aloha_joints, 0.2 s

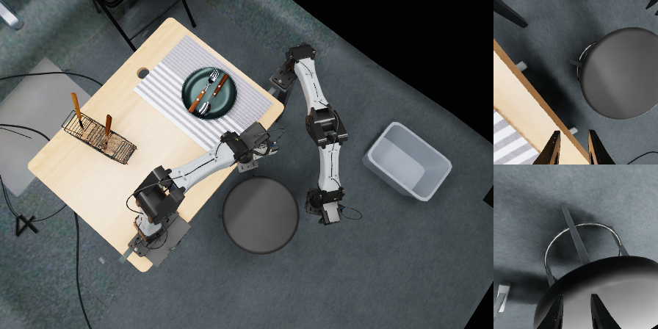R joints 141 170 130 -44 10 -65, -399 -45 466, 2 21 -98, -43 88 18, 28. L joints -102 117 86 -50 7 21, -105 -3 693, -15 -12 -98, -83 55 6, 28. Camera -208 137 1712, 10 -12 -99, -77 -64 0
[-1.778, 2.037, 1.493, -0.875, 0.121, 0.362, 0.31, 2.467, 2.972, 2.274, -0.762, 0.178, -1.126, 0.31]

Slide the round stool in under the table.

[-1.874, 1.993, 1.435, -0.836, 0.164, 0.383, 0.31, 2.463, 2.971, 2.280, -0.766, 0.177, -1.124, 0.31]
